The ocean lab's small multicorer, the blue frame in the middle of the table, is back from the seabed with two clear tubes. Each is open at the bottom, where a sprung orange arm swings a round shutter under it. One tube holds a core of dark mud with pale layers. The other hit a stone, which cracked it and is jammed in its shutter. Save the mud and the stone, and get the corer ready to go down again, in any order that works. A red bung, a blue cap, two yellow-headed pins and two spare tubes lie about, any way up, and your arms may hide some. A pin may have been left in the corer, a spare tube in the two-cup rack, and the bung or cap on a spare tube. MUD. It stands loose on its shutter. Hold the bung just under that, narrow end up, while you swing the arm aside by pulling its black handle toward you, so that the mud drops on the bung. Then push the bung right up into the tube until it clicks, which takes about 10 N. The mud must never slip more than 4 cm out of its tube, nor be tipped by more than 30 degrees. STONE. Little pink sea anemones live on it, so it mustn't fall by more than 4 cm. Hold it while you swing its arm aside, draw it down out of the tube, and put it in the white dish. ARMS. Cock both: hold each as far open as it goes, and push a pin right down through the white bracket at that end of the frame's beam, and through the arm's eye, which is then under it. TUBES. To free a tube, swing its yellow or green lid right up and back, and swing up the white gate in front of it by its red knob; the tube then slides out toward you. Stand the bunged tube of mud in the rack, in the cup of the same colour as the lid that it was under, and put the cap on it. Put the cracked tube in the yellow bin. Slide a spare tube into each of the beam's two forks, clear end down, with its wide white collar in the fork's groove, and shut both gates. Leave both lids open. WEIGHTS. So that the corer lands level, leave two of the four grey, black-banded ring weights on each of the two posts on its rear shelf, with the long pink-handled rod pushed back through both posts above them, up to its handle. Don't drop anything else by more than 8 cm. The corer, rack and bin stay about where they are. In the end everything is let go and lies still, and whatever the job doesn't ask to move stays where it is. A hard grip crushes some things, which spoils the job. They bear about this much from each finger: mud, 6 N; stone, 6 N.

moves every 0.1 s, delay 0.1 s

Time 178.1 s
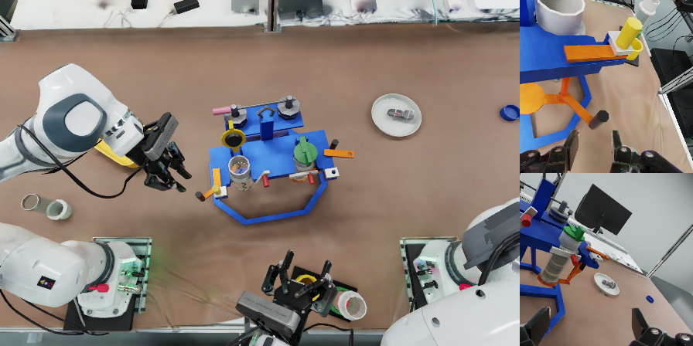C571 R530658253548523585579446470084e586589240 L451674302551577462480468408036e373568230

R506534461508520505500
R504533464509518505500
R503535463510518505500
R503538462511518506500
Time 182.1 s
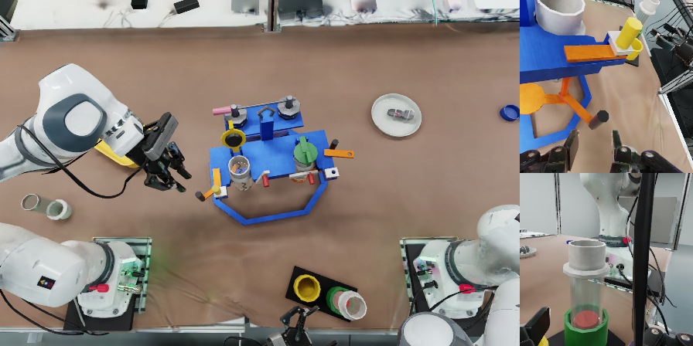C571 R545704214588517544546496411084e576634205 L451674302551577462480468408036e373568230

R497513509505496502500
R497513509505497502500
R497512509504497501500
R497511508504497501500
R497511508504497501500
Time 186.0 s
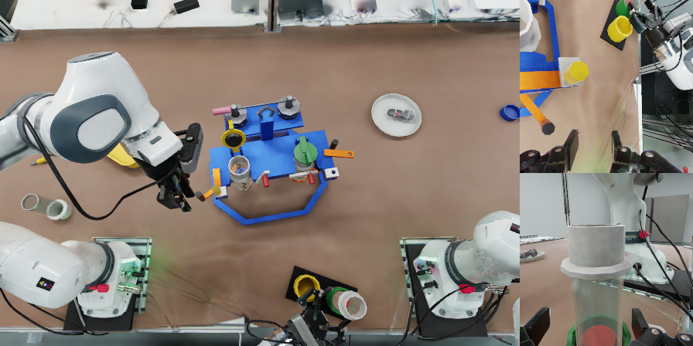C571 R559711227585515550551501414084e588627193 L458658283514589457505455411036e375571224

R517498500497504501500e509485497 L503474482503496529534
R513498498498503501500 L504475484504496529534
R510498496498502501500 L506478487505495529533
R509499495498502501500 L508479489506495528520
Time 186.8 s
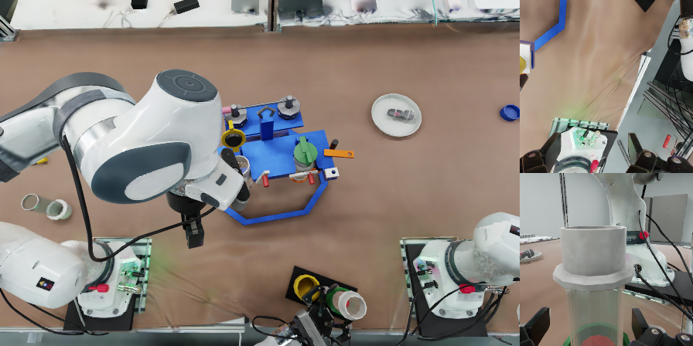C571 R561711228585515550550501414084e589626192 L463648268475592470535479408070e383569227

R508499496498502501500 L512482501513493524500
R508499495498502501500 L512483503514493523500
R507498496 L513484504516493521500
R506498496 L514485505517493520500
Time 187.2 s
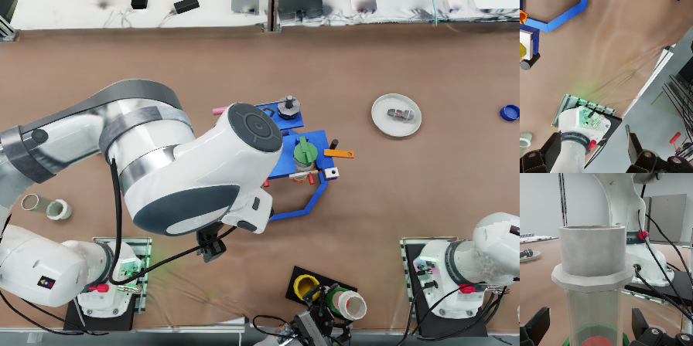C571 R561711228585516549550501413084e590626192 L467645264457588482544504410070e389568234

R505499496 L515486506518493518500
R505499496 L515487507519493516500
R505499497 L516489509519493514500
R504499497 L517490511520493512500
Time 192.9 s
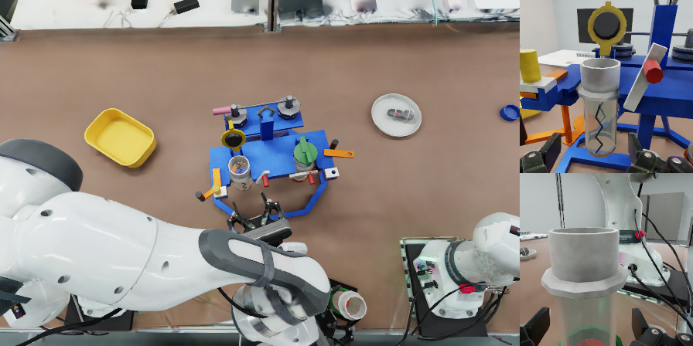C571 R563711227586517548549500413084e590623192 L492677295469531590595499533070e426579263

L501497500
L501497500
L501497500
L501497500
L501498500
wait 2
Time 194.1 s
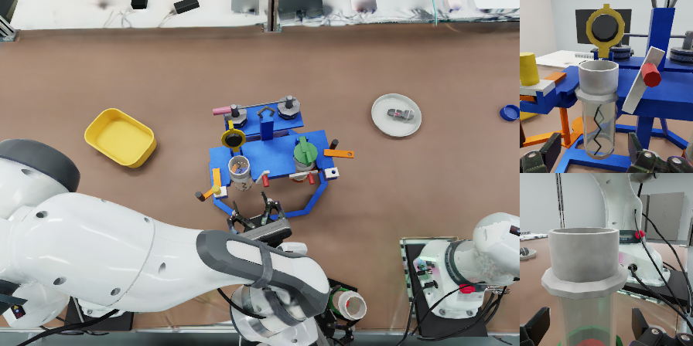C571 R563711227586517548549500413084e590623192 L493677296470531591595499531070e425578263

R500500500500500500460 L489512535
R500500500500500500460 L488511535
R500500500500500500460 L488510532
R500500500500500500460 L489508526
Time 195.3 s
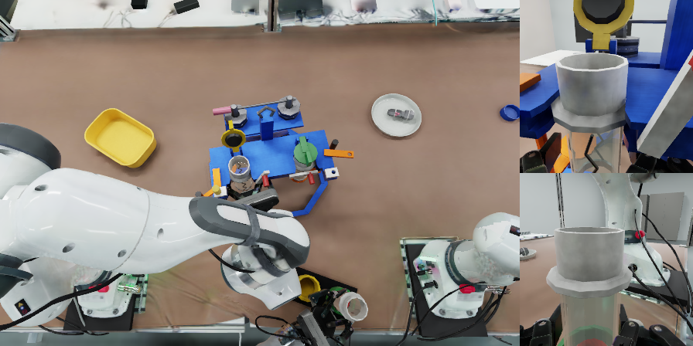C571 R563711227586517548549500413054e590623192 L487683313470531590595500532070e422577266

R500477500
R500466500
R500459501
R502461502
R503463502
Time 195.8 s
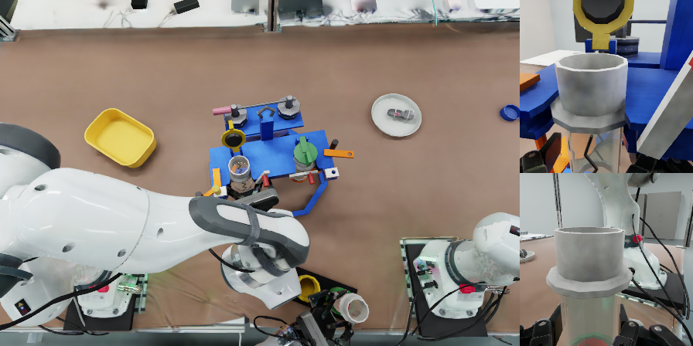C571 R562705226587518546547500411054e591620193 L487683314470531590595500532070e422577267

R504467504
R505470505501497498490
R506473505501497498490
R506475505501497498490
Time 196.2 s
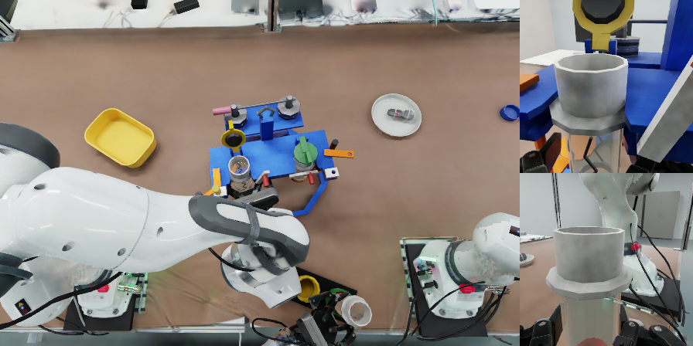C571 R561699225587519546546500411054e592616194 L487683314470531590595500532070e422577267

R506476506501497498490
R506476506501497498490e507483504
R505476506501497498490e507483505 Le501499494
R506477506501498498490 Le501499494
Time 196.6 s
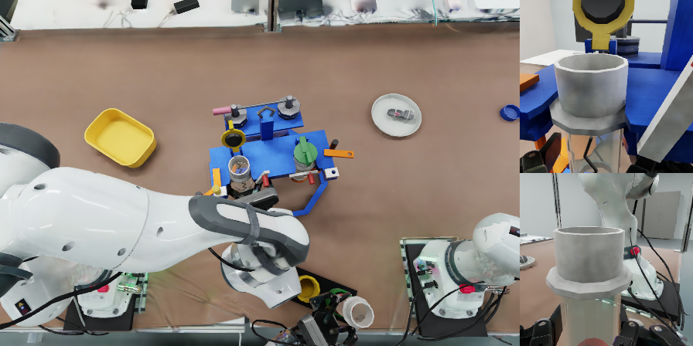C571 R561696225587519546547500412054e592614194 L487683314470531590595500532070e422577266

R506480506501498498490
R507484506501498498490 L500498497
R506486507502498498490 L500498496
R506487507502498498490 L500499496
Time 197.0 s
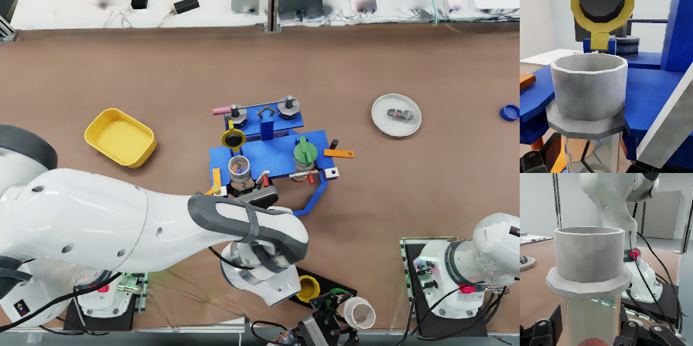C571 R561694225587520546547499412054e593613195 L487683315470531590595499531070e422577266

R506488507502498498490 L499500497
R506488507502498498490 L498500498
R506488507502498498490 L497501499
R505488506502498498490 L497501499
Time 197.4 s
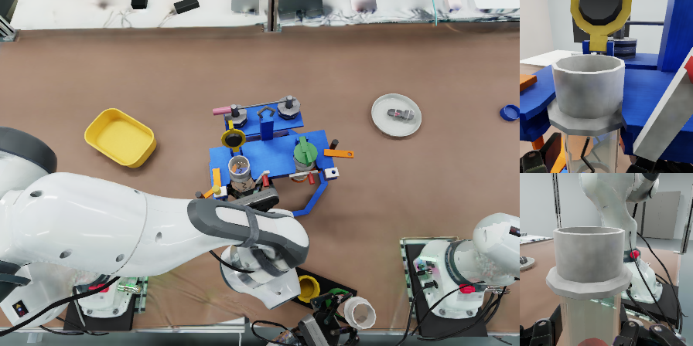C571 R561694226587519546547500412054e593612195 L488682314471530591595499531070e422577265

R505489505501498498490 L497501499
R504492502 L498501499
R503494501 L498501499
R503496501 L498501499
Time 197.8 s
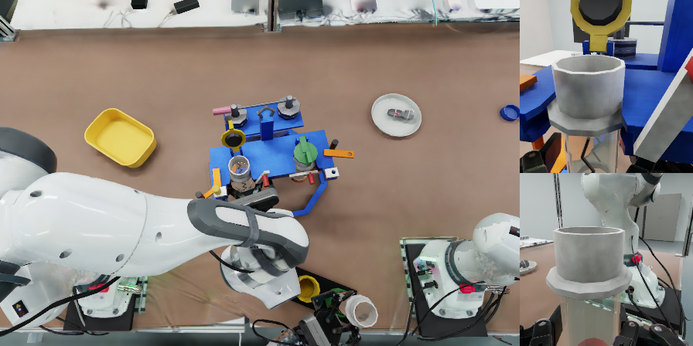C571 R562692226587518546547500412054e593611196 L488682314471530591595499531070e422577265

R503496501 L498501499
R502496502 L498501499
R502496502 L498501499
R502496501 L498501499
R502496501 L498501499
R502496501 L498501499
R502496501
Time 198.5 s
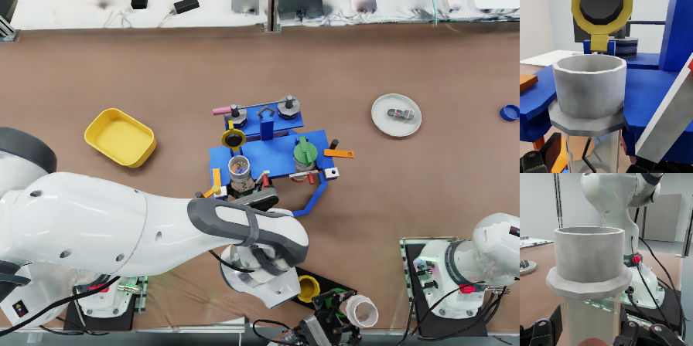C571 R562692226587518547547500412054e593611196 L487682314470531590595500531070e422577265

R502496501
R502497501
R501497501
hold
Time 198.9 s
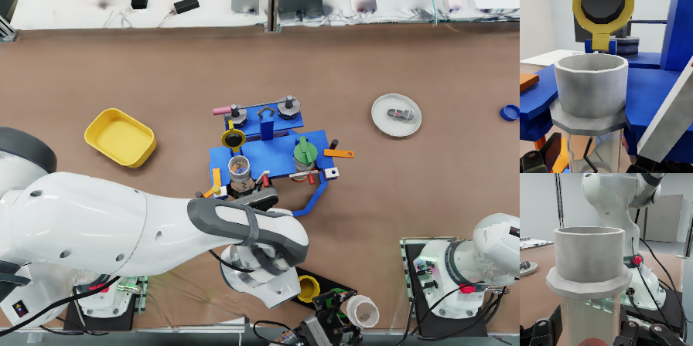C571 R563692227586517548548500412054e594611195 L487683314470531590595500531070e422577265

hold
hold
hold
L501499500500499500460
L501499500500499500460
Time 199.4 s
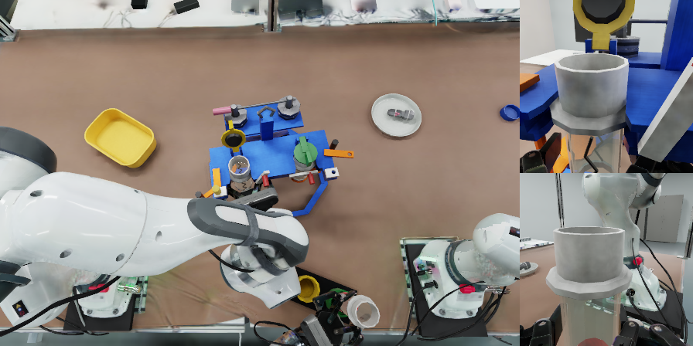C571 R563691227586517548548500413054e594611195 L487683314470531590595500532069e422577265

L501499500500499500460
L501499500500499500460
L501499500500499500460
L501499500500500500460
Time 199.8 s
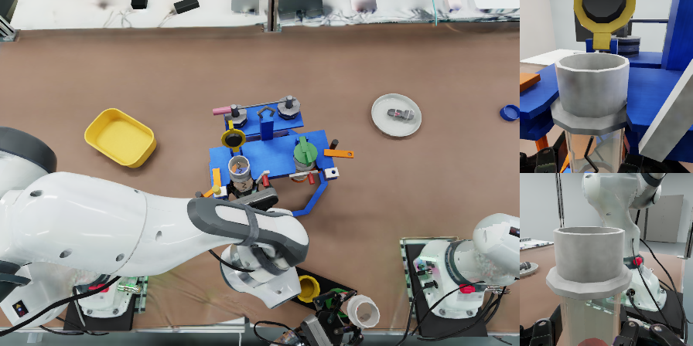C571 R563691227586517548548500413054e594611195 L487683314470531590595500532053e422577265

hold
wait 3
L502499494
L503499487
L505499480
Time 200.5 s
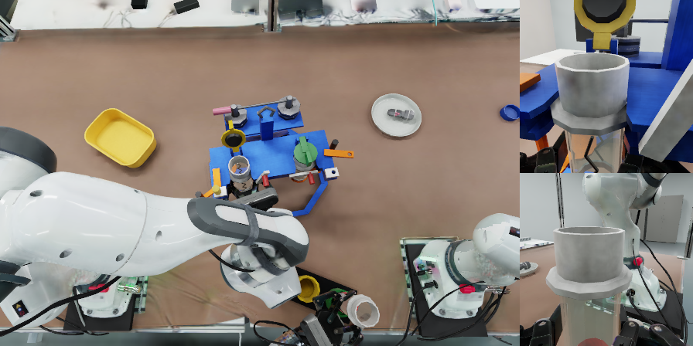C571 R563691227586517548548500412054e594610195 L487683313470531590595500532053e422577265

L506499475
L507499472
L507499471
L507500468
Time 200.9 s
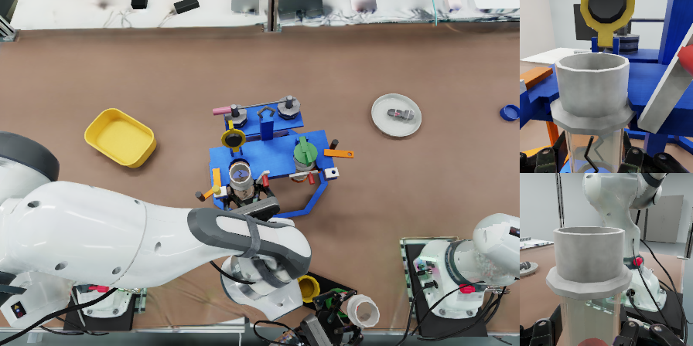C571 R563691227586517548548500412054e594610195 L488682306471532590595501531053e422577263

L508500466
L509499464
L509499464501498499490
L509497465499497499490
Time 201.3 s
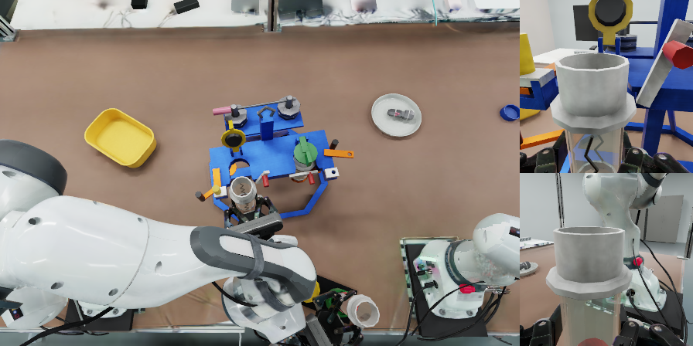C571 R563691227586517548548500412054e594610195 L489681296471532590595502530053e424577260

L508493467498497499490
L508486471495496500490e501500491
L507480473494497501490e495496490
L507471473491497502490
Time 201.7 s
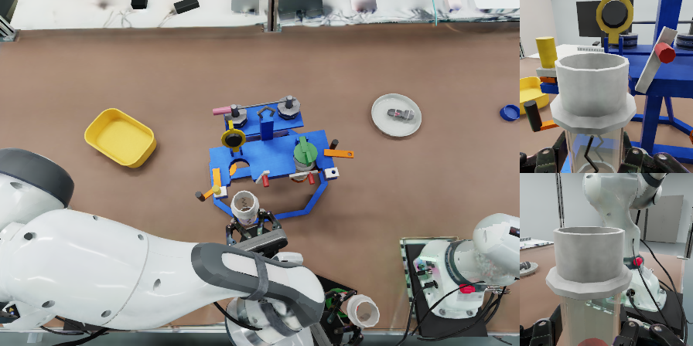C571 R563691227586517548548500412054e594610195 L490679286468537588595504532053e423577258

L506462474490497502490
L506451471487496503490
L506443468484496503490
L506438466481494504490
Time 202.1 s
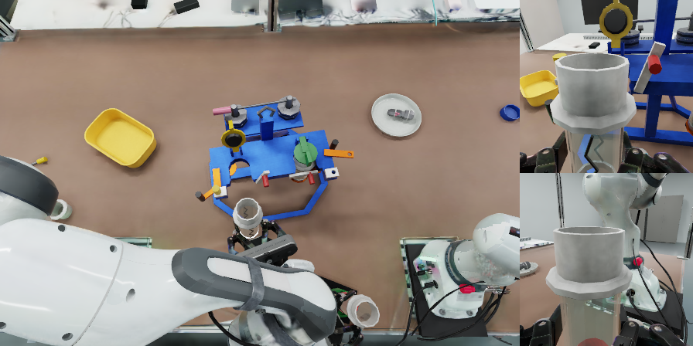C571 R563691227586517548548500412054e594610195 L492668277464547580593512535053e419575255

L506436466479493505490
L506438471478492506490
L506442475477491506490
L506448480476490506490
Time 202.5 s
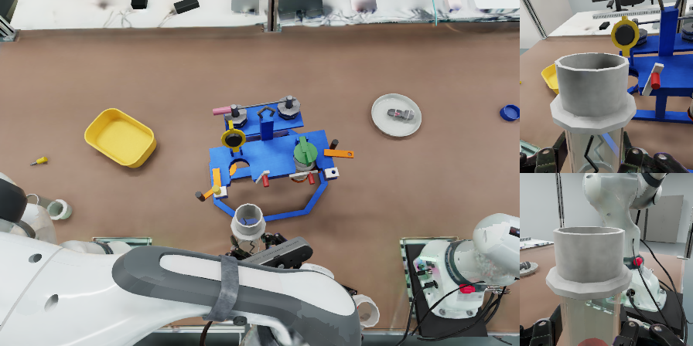C571 R563691227586517548548500412054e594610195 L492648266456561566590525536053e414572253

L506452484476489507490
L506455488476488507490
L507458490475487507490
L508462493475486507490
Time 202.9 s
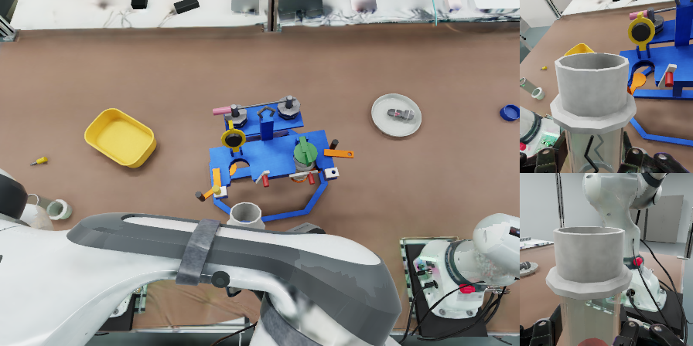C571 R563691227586517548548500412054e594610195 L491631259447572546585539537053e416573255

L508465497475486507490
L507467501475485506490
L506469504475484505490
L504470507476483505490
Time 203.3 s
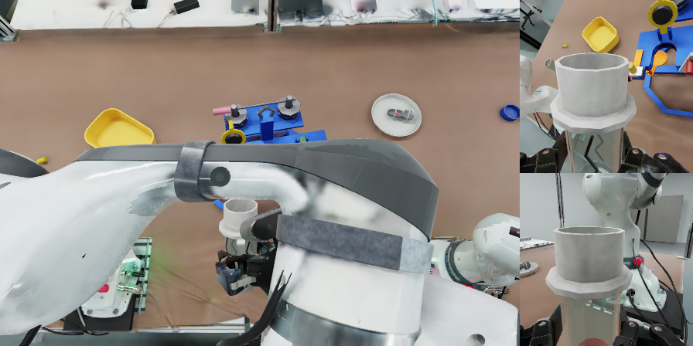C571 R563691227586517548548500412054e594610195 L490619256439577520578552535053e422576259

L502471511477482504490
L499473514478481503490
L497475516479479503490
L493478520480478502490
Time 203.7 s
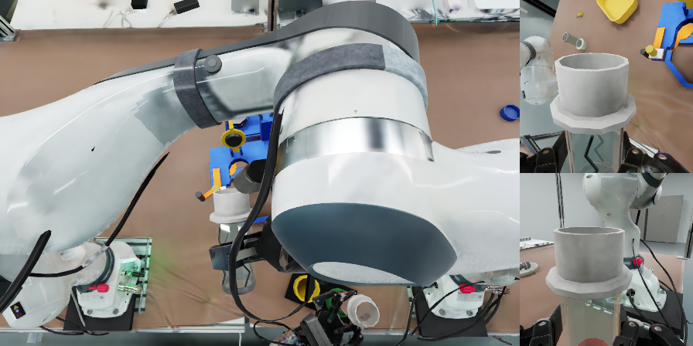C571 R563691227586517548548500412054e594610195 L489609257437577491572562531053e425579266

L490480524482477502490
L485484528484477502490
L480486531485476501490
L472491534488475501490
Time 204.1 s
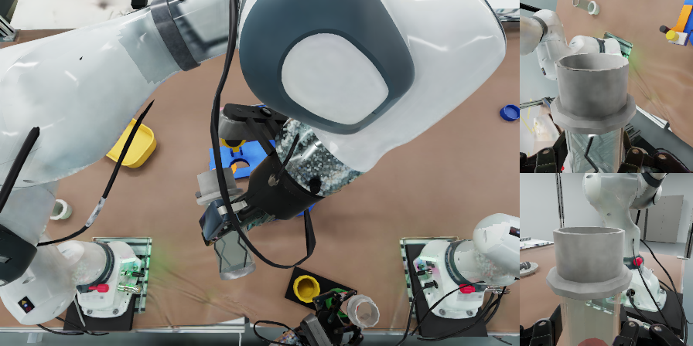C571 R563691227586517548548500412054e594610195 L487602263442573463567568529053e421578273

L467497535490474500490
L464506536493475499490
L463513536495476498490
L465516531496479498490
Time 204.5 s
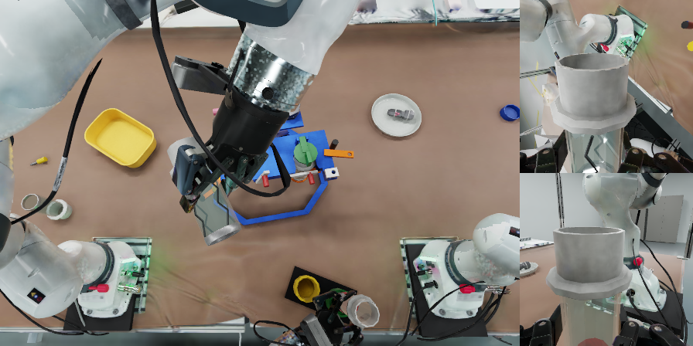C571 R563691227586517548548500412054e594610195 L478599274454568444562571535053e409573274

L466521529498481498490
L466524529499482498490
L466526530500483497490
L474522522500486499490
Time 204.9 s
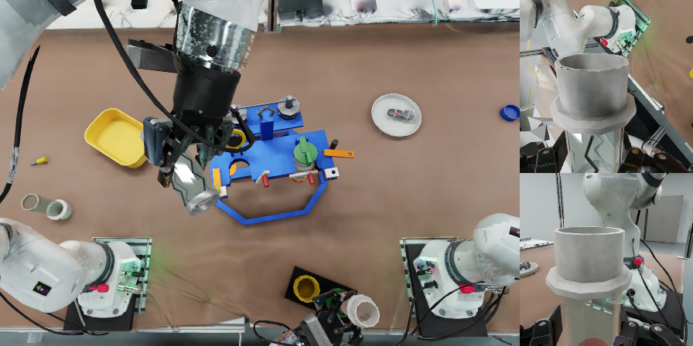C571 R563691227586517548548500412054e594610195 L469602284466569436559569542053e399568269

L473523522501487498490
L472525523502488498490
L469529527502487498490
L473525523502489499490
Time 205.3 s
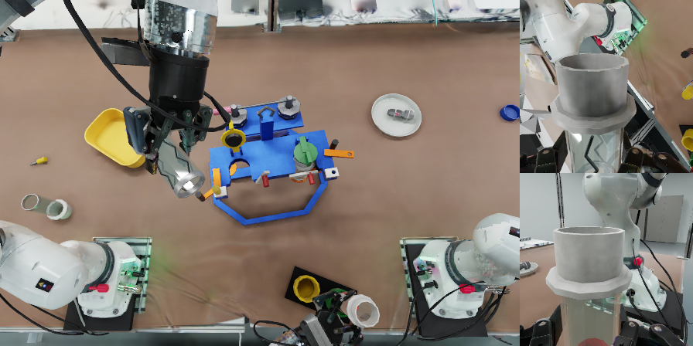C571 R563691227586517548548500412054e594610195 L463607290475570433558566548053e394566265

L470527525503490499490
L469530526505491500490
L465533530506491500490
L468529525506493501490
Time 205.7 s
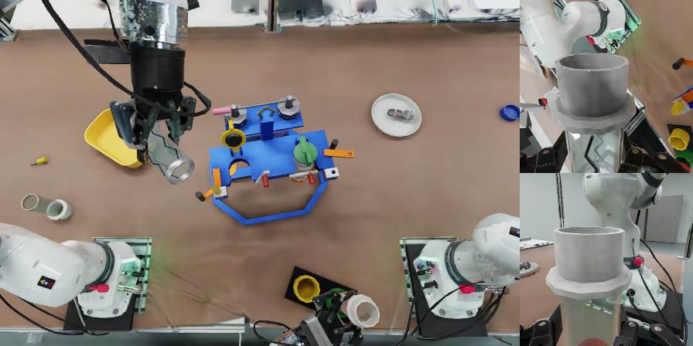C571 R563691227586517548548500412054e594610195 L457612297484572433557563553053e390565261

L466530525506493501490
L464533527507494501490
L461536530508494501490
L466531524506495502490
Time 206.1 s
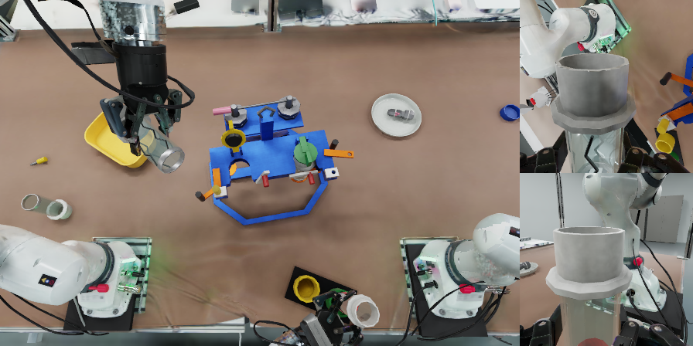C571 R563691227586517548548500412054e594611195 L450619304490575435557558558053e387565258

L465531523506495502490
L463533525507495502490
L460537528508496501490
L465530522507496502490
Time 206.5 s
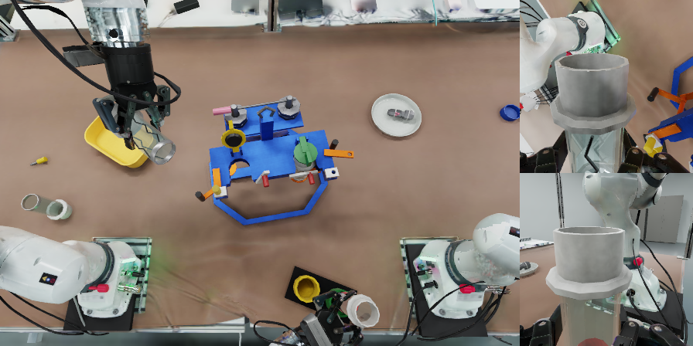C571 R563691227586517548548500412054e594611195 L443626311495578438557553562053e385565256

L464531521507497502490
L462533522507497502490
L459537525508497502490
L464531520506497503490
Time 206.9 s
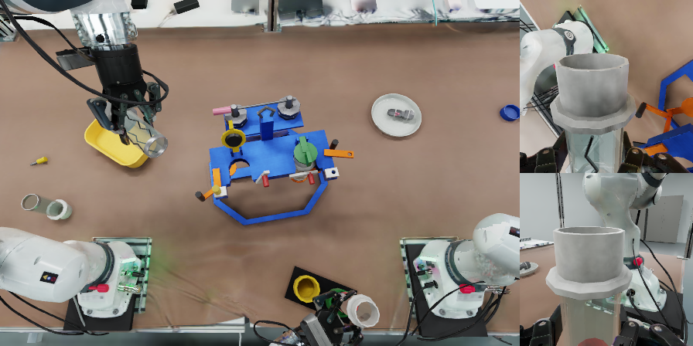C571 R563691227586517548548500412054e594611195 L436633317499582442558548566053e384565254

L463532520506498502490
L462533521507499502490
L459536524508499502490
L464530518507499503490
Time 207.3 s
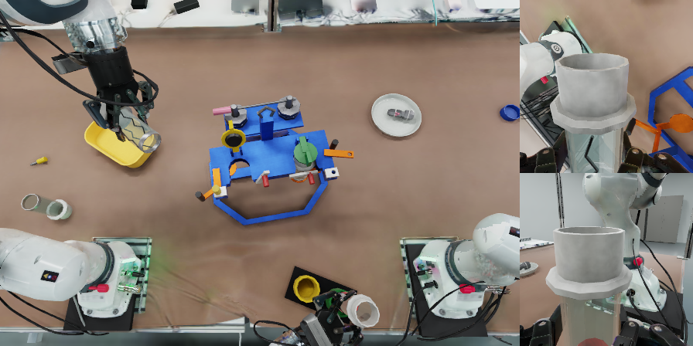C571 R563691227586517548548500412054e594611195 L429641324502585447559542569053e382564253

L463531517506499503490
L462532518507499503490
L458536521508500502490
L463530516506500503490
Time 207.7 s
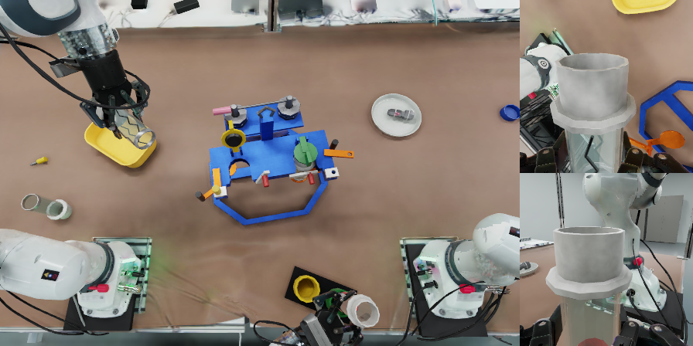C571 R563691227586517548548500413054e594611195 L423648330505587452561536571053e381564253

L462531515506500502490
L461532516506500502490
L458536519508501502490
L464530514506500503490
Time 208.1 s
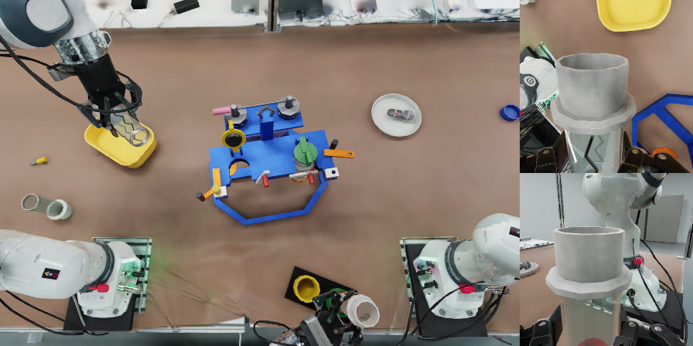C571 R563691227586517548548500413054e594611195 L416656335508590457562529572053e381564253

L463531514505501503490
L462533515506502503490
L459537519507502502490
L464531515505501503490
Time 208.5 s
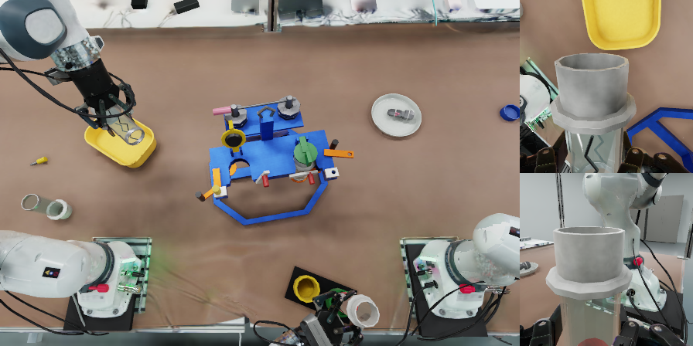C571 R563691227586517548548500413054e594611195 L409664340510592463565522573053e380564253

L463533515504501503490
L463536516504502503490
L460540520505503502490
L465535515503503503490
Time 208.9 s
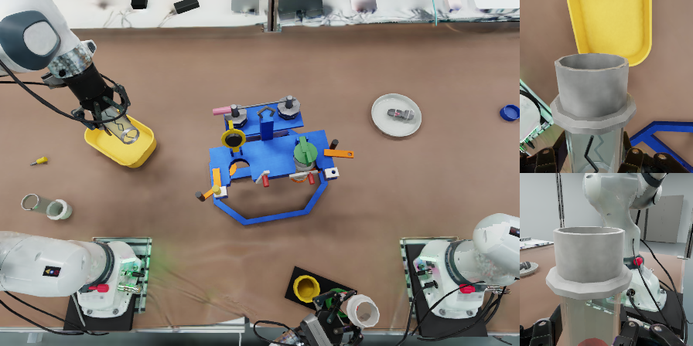C571 R563691227586517548548500413054e594611195 L402671345513594469566515573053e379564255

L464536515502503503490
L463538516503503502490
L460541519504503502490
L458544519504504501490
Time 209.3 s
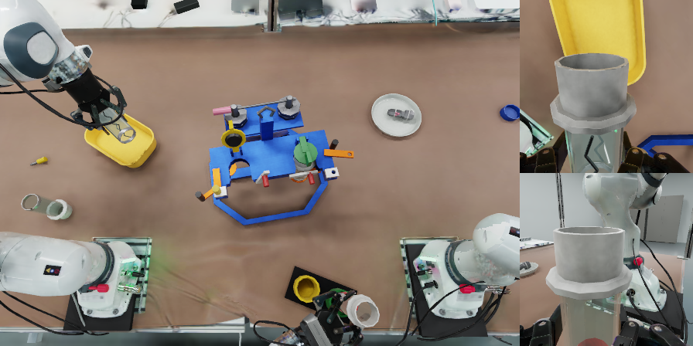C571 R563691227586517548548500413054e594611195 L395680351515595474569509572053e379565259

L458545518504504501490
L464539514503503501490
L467538513503503501490
L470536513503503500490
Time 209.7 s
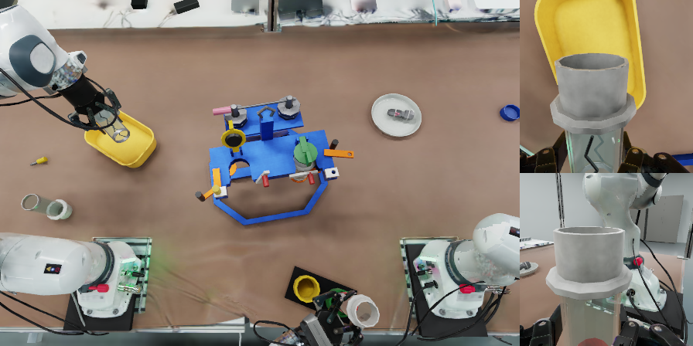C571 R563691227586517548548500413054e594611195 L385690356515597479572503569053e378565266

L477529509
L480529507501501500490
L483529506501500499490
L486525505
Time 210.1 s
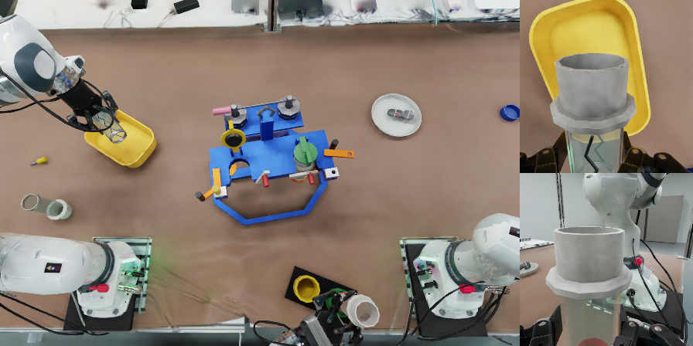C571 R563691227586517548548500413054e594611195 L380696360516597482574500567053e378566271

L487525503
L489525501
L491523500
L493520499
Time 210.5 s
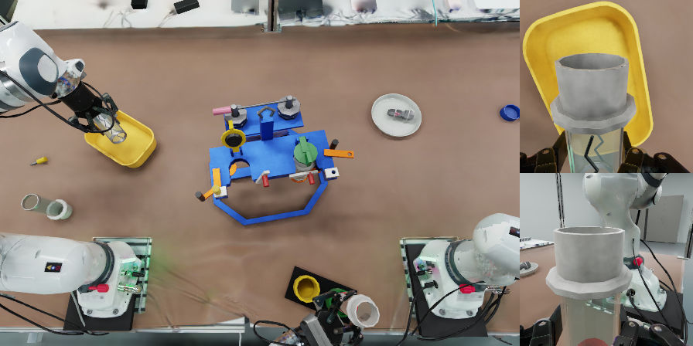C571 R563691227586517548548500413054e594611195 L378701361517597483574499567053e378567274

L494518498
L494518498
L494518498
L494519498
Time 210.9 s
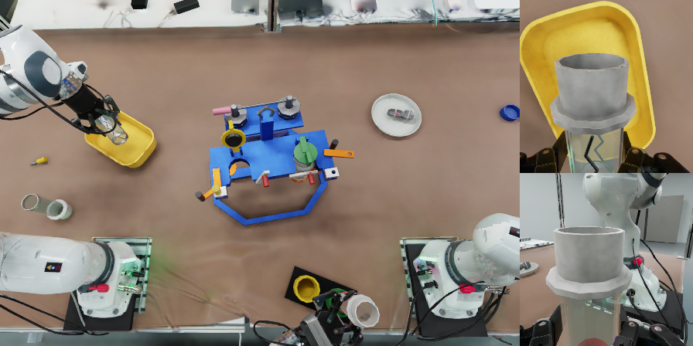C571 R563691227586517548548500413054e594611195 L378703361517597483574499567053e378568277

L495519497
L495517497
L495514496
L495512496
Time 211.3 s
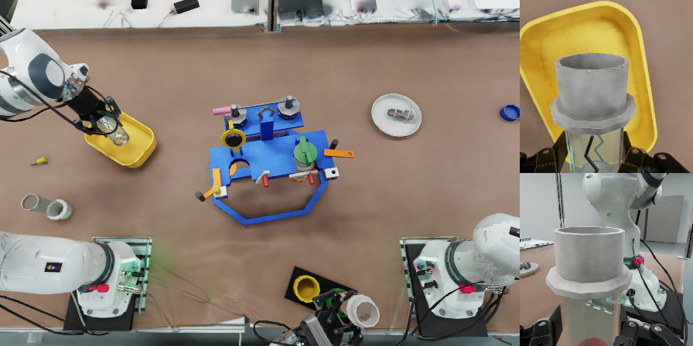C571 R563691227586517548548500413054e594611195 L378705361517597483574499567053e379568278

L495510496
L495510496
L495510496
L495510496
L495510496
L496509497
L497507498
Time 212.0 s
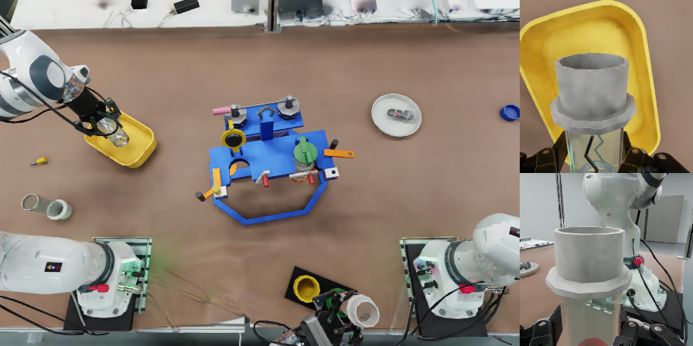C571 R563691227586517548548500413054e594611195 L377707361516597482574500567053e378568279

L500504500
hold
hold
L502499501
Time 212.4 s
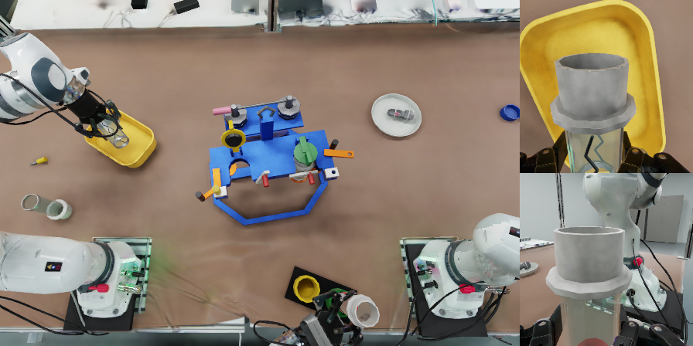C571 R563691227586517548548500413054e594611195 L377708360516597482574500568053e378569280

L502499501
hold
hold
hold
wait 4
